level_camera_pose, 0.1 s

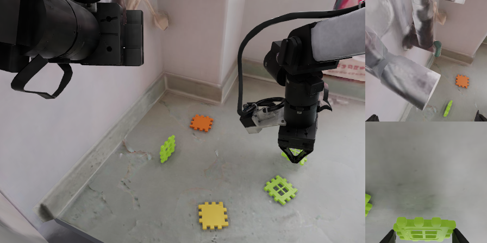R 235 451 370, 18 98 -3, 37 -4 93, 54. L -118 179 346, 4 55 84, 100 1 -6, 92. Camera 494, -2 70 71, 100 2 0
R559613343518598497537496593054 L471545336504555584600501494092

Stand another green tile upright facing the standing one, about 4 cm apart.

R549609342494600504540498592049
